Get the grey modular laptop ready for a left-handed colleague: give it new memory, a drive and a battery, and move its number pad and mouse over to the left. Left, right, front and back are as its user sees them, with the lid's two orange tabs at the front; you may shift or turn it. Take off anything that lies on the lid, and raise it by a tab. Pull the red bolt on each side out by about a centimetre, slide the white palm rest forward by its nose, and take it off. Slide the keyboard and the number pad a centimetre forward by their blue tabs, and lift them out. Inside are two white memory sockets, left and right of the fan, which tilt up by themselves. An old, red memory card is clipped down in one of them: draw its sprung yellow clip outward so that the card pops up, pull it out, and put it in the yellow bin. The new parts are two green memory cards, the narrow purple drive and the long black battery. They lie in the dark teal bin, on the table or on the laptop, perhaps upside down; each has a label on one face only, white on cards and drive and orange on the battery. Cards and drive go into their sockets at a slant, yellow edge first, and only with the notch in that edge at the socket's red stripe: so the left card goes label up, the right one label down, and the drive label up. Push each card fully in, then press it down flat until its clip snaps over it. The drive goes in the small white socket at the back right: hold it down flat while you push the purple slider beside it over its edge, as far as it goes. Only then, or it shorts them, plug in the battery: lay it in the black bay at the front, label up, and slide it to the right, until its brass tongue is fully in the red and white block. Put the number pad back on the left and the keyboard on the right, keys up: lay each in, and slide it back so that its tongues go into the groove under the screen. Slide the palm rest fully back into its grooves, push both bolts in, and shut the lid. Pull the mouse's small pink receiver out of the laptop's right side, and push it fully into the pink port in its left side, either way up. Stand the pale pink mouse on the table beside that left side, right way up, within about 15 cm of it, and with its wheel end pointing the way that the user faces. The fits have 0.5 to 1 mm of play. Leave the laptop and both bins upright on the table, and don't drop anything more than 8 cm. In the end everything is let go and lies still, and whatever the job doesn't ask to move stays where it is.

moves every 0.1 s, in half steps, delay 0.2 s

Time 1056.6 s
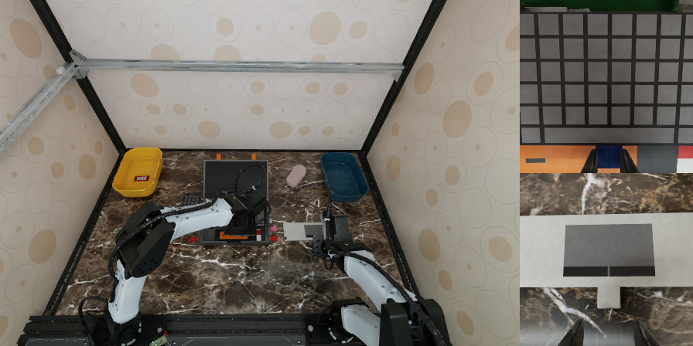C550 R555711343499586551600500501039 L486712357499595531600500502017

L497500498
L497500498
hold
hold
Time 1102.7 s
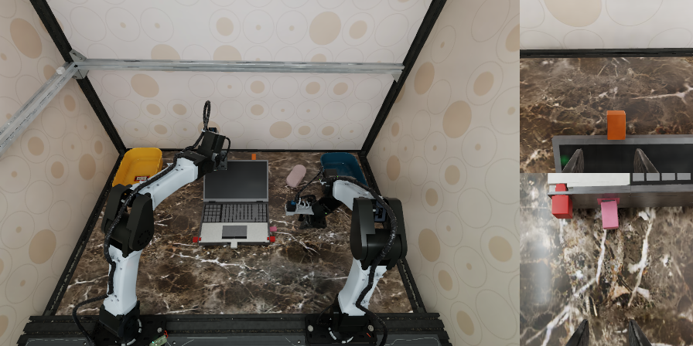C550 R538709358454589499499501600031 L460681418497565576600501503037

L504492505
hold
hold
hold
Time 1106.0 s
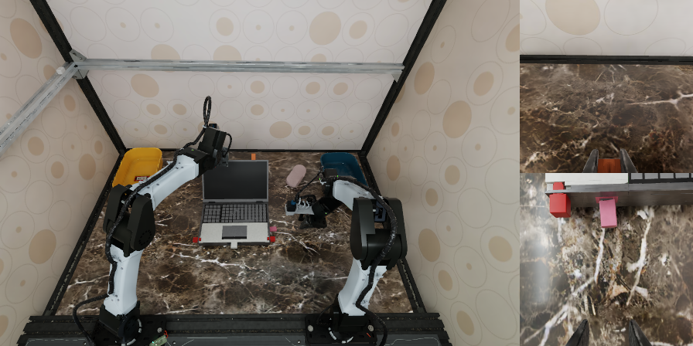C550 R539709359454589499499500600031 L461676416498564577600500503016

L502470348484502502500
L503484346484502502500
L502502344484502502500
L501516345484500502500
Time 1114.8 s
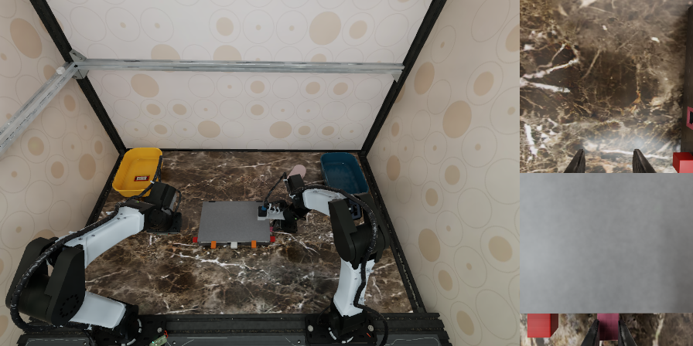C550 R515717358454589500500500600015 L426705356499593537600500503035

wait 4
L472478503
R501498503500500500504 L445454504
R509500501 L428440503
R518500502502500501490 L429436499
R528500501 L463462487496508499500
R533500500502498501504 L486488481493510500500
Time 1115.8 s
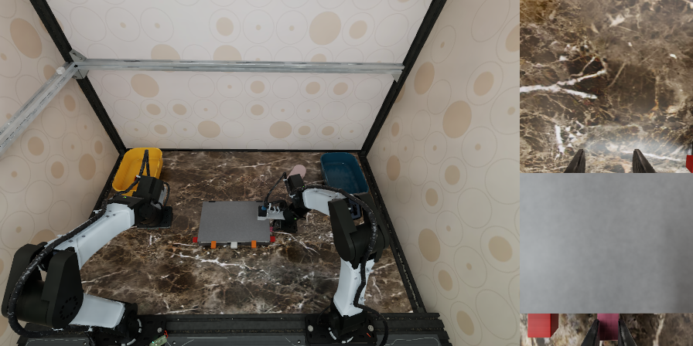C550 R515717358454589500499500600015 L416697359496592540600501507035

R539500499 L502502479493510500500
R539498499 L504502483494508498500
R531474496 L504500486497506498500
R522450493 L504500486497506498500
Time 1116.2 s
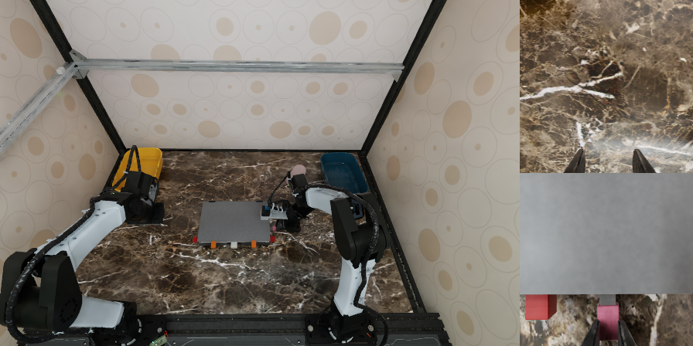C550 R519717359454589500500499600015 L413695358496592538600502506035

R498424492493512493500 L502500489
R478402497490528486500 L501502491
R451410499483562472500 L502504494
R428436486471588460500 L501504496
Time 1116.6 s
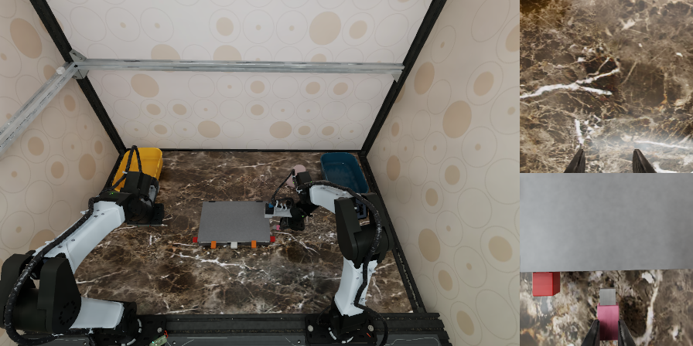C550 R520711360457590500504502600015 L414695357498593538600501503035

R427464483472612455500 L499504497
R439482491480630454500 L499504497
R455500499491642458500
R461504505504648462500
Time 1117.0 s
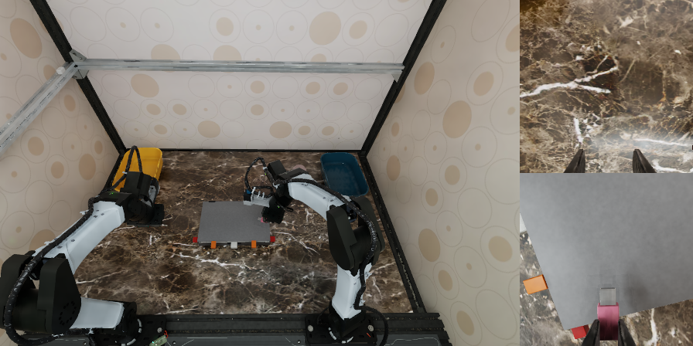C550 R503701358474597504542508590015 L414695357498593537600501503035

R457500510521648475500 L498504499
R450494517536646485500
R442494519549644499500
R432494527558642510500
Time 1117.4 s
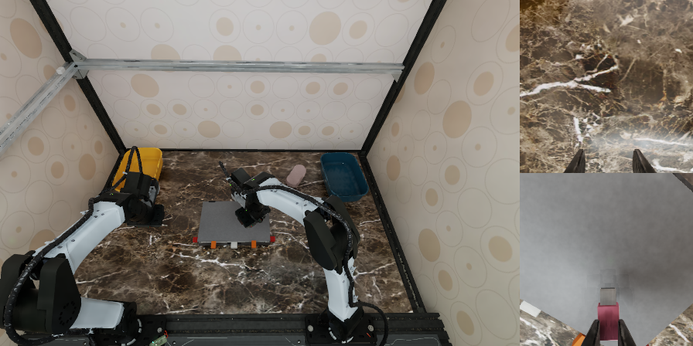C550 R492703357495599513584497554015 L414695357498593537600501503035

R428498529555618515500
R426500533552596520500
R454502534538564515500
R482506531528540509500
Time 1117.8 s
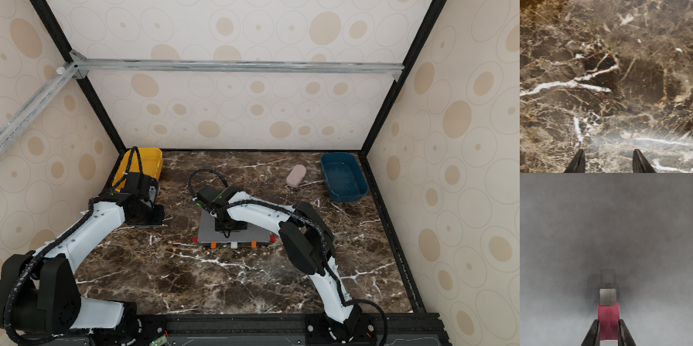C550 R475707356509594534600493493015 L414695356498593537600501503035

R505508529519524503500
R506510528516514501500
R508504527514510500500
R512502522511508498500
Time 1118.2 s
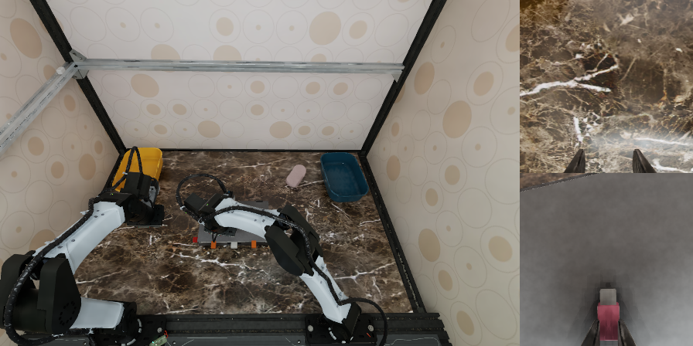C550 R472710358511591539598498478014 L414695356498593537600501503035

R514502519509506497500
R514502519509504497500
R514502519509504497500
R515502517508504496500
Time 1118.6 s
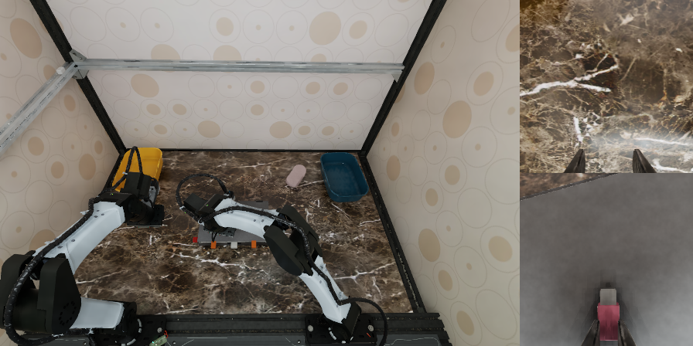C550 R471710358510591540597500476014 L414695356498593537600501503035

R514502512506502494500
R512502508
R508502503
R506502502
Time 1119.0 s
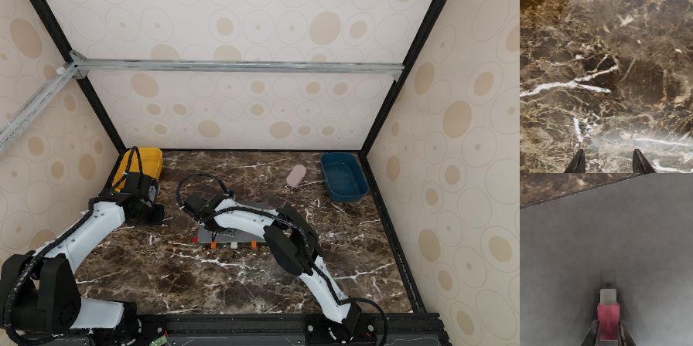C550 R472710360511589543597499476014 L414695357498593537600501503035

R506502499
R504502498
R504502498
R504502498
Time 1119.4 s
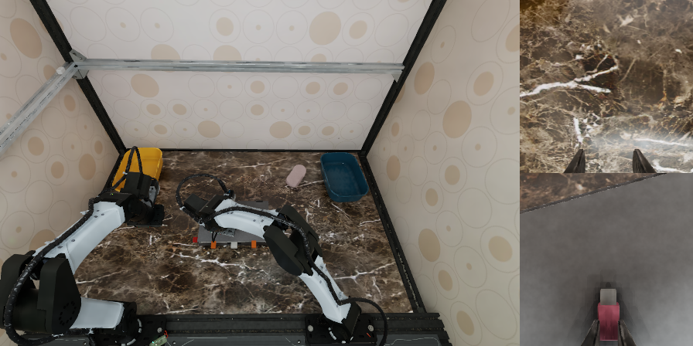C550 R472710360512589544597499476014 L414695357498593537600501503035

R504502498
R504502498
hold
R503502499500500500518
R503502499499500502518
R500500500499500502512
R494496501
R494496501
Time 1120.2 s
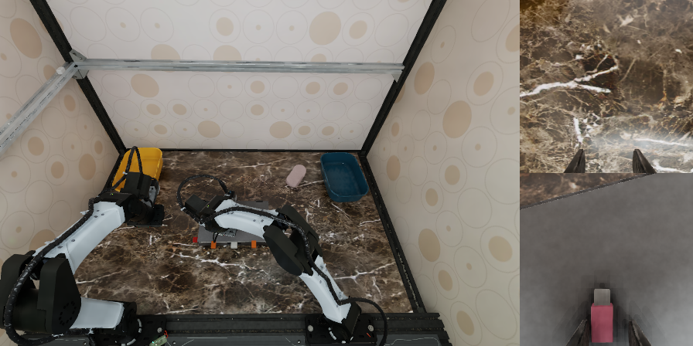C550 R473710360514589544597497475031 L414695357498593537600501503035

R494496501
R494498501
R494498501
R492480497
R491462492
R491446489
R489430488
R513434513506502506500
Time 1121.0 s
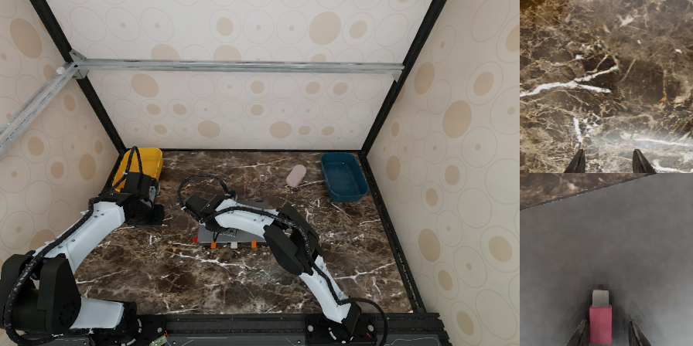C550 R474710360514589543597496475031 L414695357498593537600501503035

R540442534507504507500
R576450567512508508507
R603456591516510508507
R606460608522512507521 L543504500502504501500
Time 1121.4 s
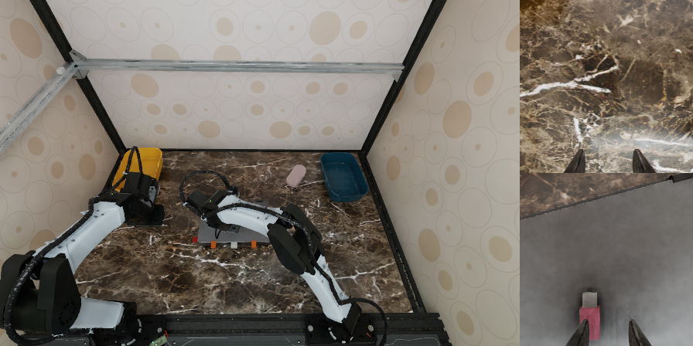C550 R481707363517589541596494473034 L414695357498593537600501503035

R601462612526510508518 L587508499505508503500
R593460616531510504526 L633512501511516502500
R597458619535512501517 L645514505517518504500
R598454624537512495525 L644512514523516501500
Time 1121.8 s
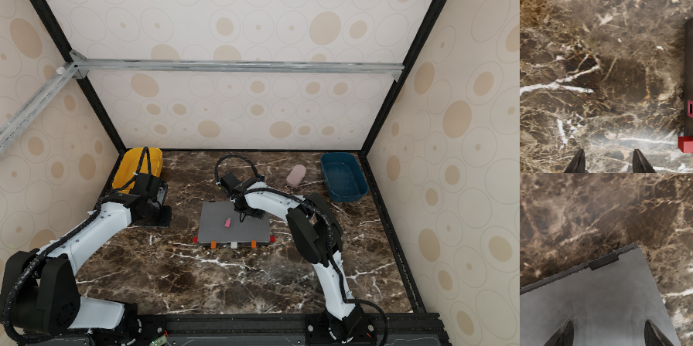C550 R503708379522588542592496462063 L427697356502592538600501494035

R602452625536514493516 L644510518527514499500
R602454625533512490509 L643506522528510494500
R602462622528510490500 L644502525527508492500
R582470612523504491500 L626492530524502492500
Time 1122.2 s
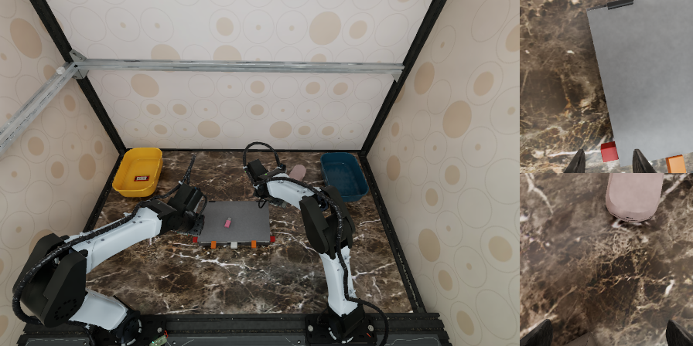C550 R522707395528583549588498453087 L453701354508590544598502478035

R567472599520500494500 L613478539523498491500
R529468569518496495500 L571468537520494492500
R500464548516494498500 L534470532516492494500
R478464533514494500500 L509474523511492498500
